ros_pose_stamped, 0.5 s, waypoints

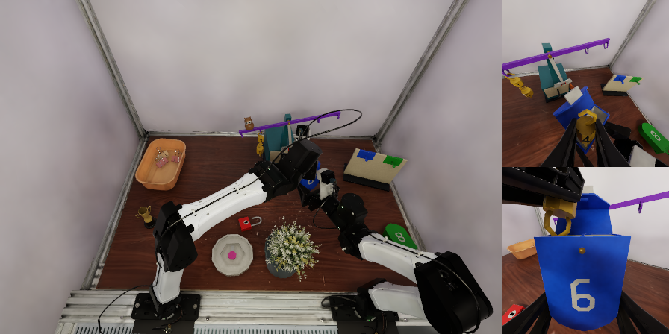R 346 -141 196, 88 46 -11, 46 -89 0, 70. L 360 -110 300, 79 -40 -47, -35 -92 19, 23. Camera -147 63 894, 62 -1 -79, 0 -100 2
right_pose: {position: {x: 0.3460, y: -0.1409, z: 0.1959}, orientation: {x: -0.722, y: -0.178, z: -0.650, w: 0.159}}
right_gripper: {position: 0.0697}
left_pose: {position: {x: 0.3605, y: -0.1101, z: 0.2995}, orientation: {x: 0.850, y: -0.110, z: 0.485, w: 0.172}}
left_gripper: {position: 0.0234}

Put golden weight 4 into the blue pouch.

right_pose: {position: {x: 0.3461, y: -0.1412, z: 0.1959}, orientation: {x: -0.722, y: -0.178, z: -0.649, w: 0.159}}
right_gripper: {position: 0.0593}
left_pose: {position: {x: 0.3630, y: -0.1131, z: 0.2821}, orientation: {x: 0.848, y: -0.108, z: 0.488, w: 0.177}}
left_gripper: {position: 0.0167}
